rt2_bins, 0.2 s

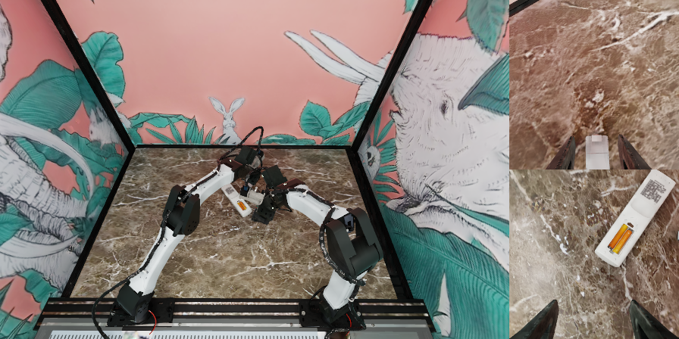R 321 -66 91, 15 47 -87, 95 -32 0, 70. L 539 -53 33, 49 -33 -81, -56 -83 0, 42. Camera -119 -57 880, 63 0 -77, 1 -100 0

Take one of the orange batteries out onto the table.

0 128 128 128 128 128 128 57 126 129 110 132 134 128 137
